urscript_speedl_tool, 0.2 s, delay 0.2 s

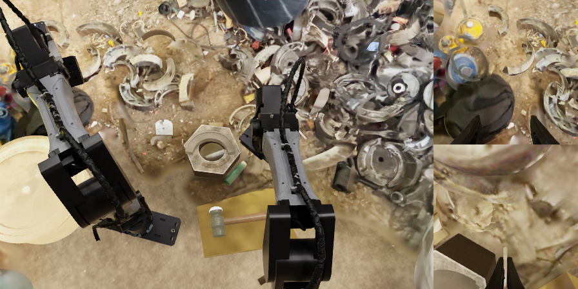R 107 869 347, -4 97 22, 76 18 -62, 6. L -371 751 491, -23 79 57, 94 3 34, 56. Camera 928, 0 93 38, 100 0 0

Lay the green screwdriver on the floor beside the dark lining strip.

speedl(in_tool([-0.006, 0.003, 0.004, -0.01, -0.01, 0.02]), a=5) # right
rq_move(255) # right
speedl(in_tool([0.000, 0.000, 0.000, 0.00, 0.00, 0.00]), a=5) # left
rq_move(102) # left
